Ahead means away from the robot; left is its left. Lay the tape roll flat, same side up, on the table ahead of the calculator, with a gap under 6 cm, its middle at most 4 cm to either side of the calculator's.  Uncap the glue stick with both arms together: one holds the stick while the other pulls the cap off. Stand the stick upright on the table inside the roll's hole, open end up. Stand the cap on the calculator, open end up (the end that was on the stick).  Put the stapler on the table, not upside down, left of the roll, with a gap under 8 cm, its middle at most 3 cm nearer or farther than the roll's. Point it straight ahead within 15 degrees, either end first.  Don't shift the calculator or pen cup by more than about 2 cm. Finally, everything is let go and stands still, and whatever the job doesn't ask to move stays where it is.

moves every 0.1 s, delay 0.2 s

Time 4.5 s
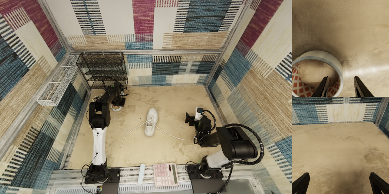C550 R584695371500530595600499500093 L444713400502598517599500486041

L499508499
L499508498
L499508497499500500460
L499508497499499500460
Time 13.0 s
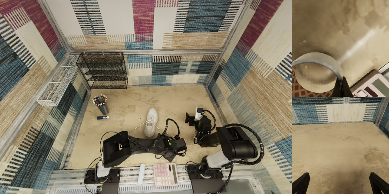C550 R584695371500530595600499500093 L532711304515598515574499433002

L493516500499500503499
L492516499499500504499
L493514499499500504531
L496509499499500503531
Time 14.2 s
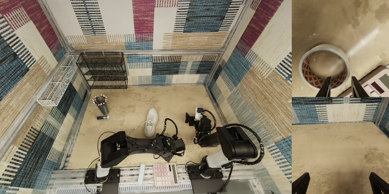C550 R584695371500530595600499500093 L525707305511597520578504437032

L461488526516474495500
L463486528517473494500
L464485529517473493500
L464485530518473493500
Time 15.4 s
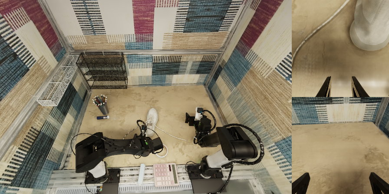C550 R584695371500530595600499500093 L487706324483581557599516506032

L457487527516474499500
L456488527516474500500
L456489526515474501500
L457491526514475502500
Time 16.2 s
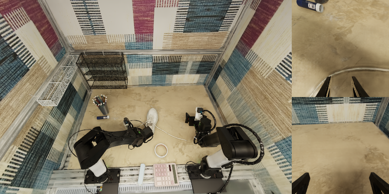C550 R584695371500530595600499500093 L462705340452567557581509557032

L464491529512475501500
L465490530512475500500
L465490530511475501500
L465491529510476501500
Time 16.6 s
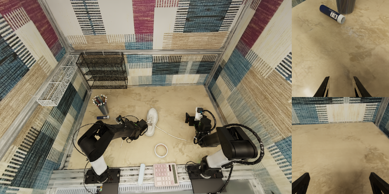C550 R584695371500530595600499500093 L449705348438562548563503578036

L465492528509476501500
L464492526508476500500
L465493526508475499500
L466493525507476499500
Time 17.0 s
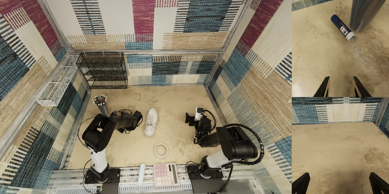C550 R584695371500530595600499500093 L440705357430560538544495590036

L476493516504483500500
L479494512503485499500
L482495508502487499500
L483496510502487498500
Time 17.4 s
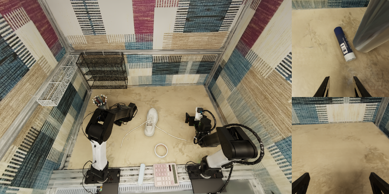C550 R584695371500530595600499500093 L431705366424560526522486597036

L483497508501488498500
L487498505500490497500
L490498503499492497500
L492499502498493497500
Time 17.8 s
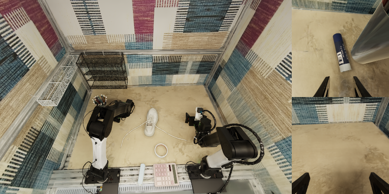C550 R584695371500530595600499500093 L426705371423560520510481598036

L492499502498493498500
L493499502498493498500
L492499501498493498500
L493499499498494498500
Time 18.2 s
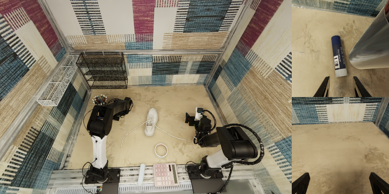C550 R584695371500530595600499500093 L423705374423562516503478598036

L495498497498496498500
L497498496497497499500
L498498496497498499500
L498497496497498499500
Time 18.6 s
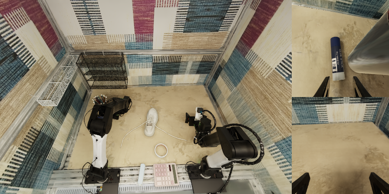C550 R584695371500530595600499500093 L422705374423563514500477597036

L498498496497498499500
L498498496497498500500
L499499497
L499500497
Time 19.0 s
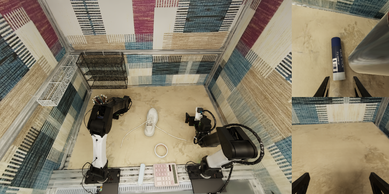C550 R584695371500530595600499500093 L422705374424563512498478598036

hold
hold
hold
hold
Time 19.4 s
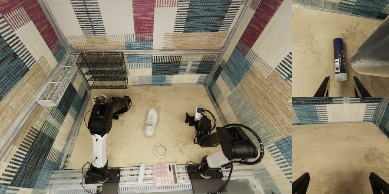C550 R584695371500530595600499500093 L422705373423563511497480598036

hold
L495506500
L490512500
L484519501
L482524502
L485523504
L488520505
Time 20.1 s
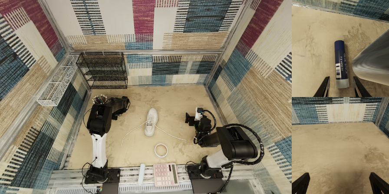C550 R584695371500530595600499500093 L417708373423564509495480598036

L492516505
L493513505
L496510503
L498508501
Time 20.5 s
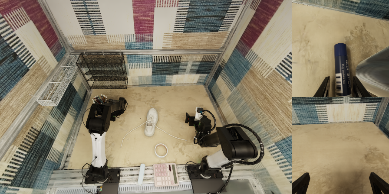C550 R584695371500530595600499500093 L414712374424564509495480598036

L499506499
L500505499
L500505498
L500503499
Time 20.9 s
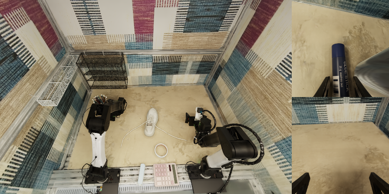C550 R584695371500530595600499500093 L413714375424564510496479598036

hold
hold
L500500500501500500479
L500499499500500500479
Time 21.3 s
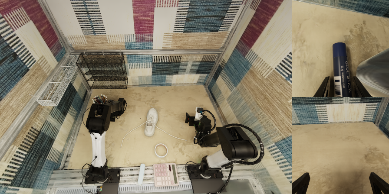C550 R584695371500530595600499500093 L413715374424564511497480598036

L505493491500500500488
L510487483500500500491
R489495499503495497500 L517480474501502499491
R478489497507490493500 L523474470502504497491
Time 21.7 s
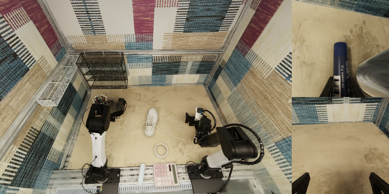C550 R584695371500530595600499500093 L413715374423563511497480598024

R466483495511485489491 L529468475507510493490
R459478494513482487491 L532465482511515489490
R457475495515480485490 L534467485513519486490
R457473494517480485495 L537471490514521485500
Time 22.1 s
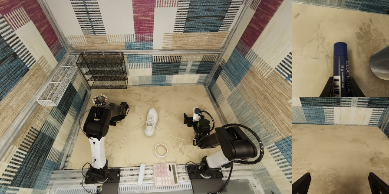C550 R578694369493526596599493509087 L419711363425565515503482598020

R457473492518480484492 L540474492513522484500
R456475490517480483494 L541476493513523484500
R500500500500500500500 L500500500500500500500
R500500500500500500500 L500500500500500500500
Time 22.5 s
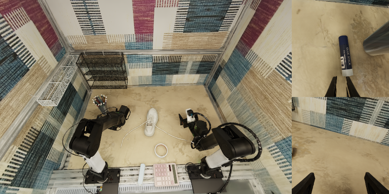C550 R565688367476516596594478527077 L428703356438570535520471594014

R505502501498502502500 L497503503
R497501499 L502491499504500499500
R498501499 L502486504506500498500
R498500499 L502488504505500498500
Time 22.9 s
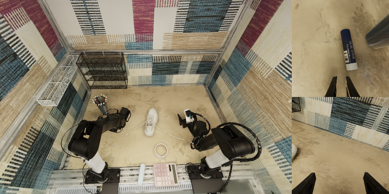C550 R564688367474514595592475529075 L429705354439572534522475594014

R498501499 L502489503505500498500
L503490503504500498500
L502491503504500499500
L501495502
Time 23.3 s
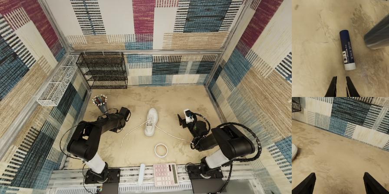C550 R563688367474514595592475529075 L429703354440571536522472593014

L501498502
L501498501
L501499501
L501499501
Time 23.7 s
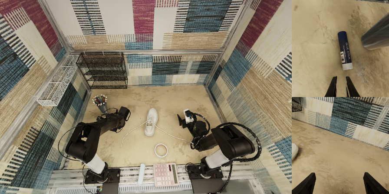C550 R563688367473515595592475530075 L429702355440571537522471593014

L496497508496498498513
L490495514490495497513
L487495519486494495524
L486501516483494495517
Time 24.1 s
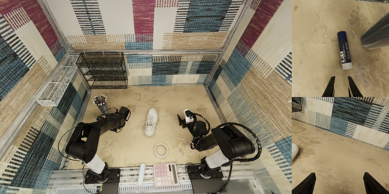C550 R563688367473515595592475530075 L429701356440571536521471593023

L488508505480496495509
L491510500481498495500
L494510497484499496500
L495509497486499496500
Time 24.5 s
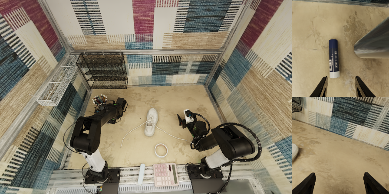C550 R563688367473515595592475530075 L425698364441576526513477596043

L496509498487499496500
L495508501488498496500
L494508502488498496500
L494508501488498496500
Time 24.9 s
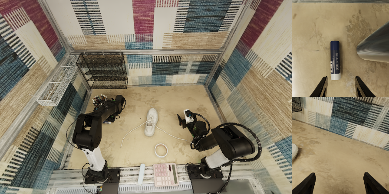C550 R563688367473515595592475530075 L423698365442579518511485598043

L495508498489499497500
L497509496491499497500
L499510494492500498500
L499510496493500498500
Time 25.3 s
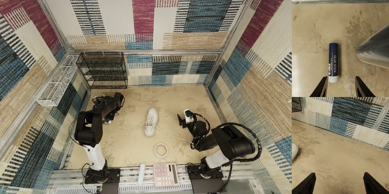C550 R563688367473515595592475530075 L422697366443581514509490599043

L499509497494500498500
L499509498494500498500
L499508498495500498500
L499505498497500498500
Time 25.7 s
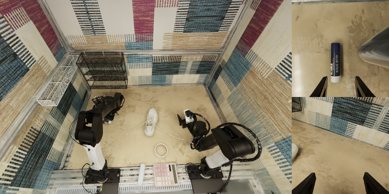C550 R563688367473515595592475530075 L422698366443582512509492599043

L500502499
hold
hold
hold
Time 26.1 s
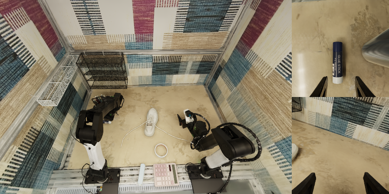C550 R563688367473515595592475530075 L422700365445583508509496600043

hold
R500499501500500500505 L496509499498499502500
R500499501500500500505 L491518497495499503500
L487528497496499503500
L483533499498499502500
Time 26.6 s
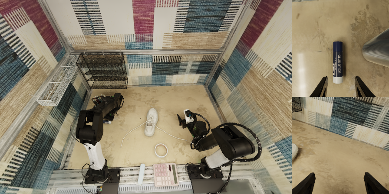C550 R563688367473515595592475529079 L422701365445583507508498600043

L483532499
L485530501
L489524502
L491520502
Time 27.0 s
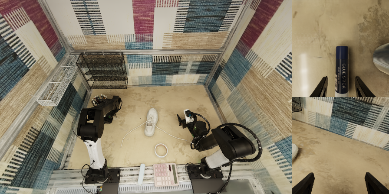C550 R563688367473515595592475530079 L417709364444583503507501600043

L494513501
L496509500
L497506498
L498506497
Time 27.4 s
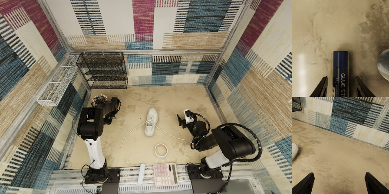C550 R563688367473515595592475530079 L415714365444583505507499600043

L498506496
L498506495
L498505495
L498502497
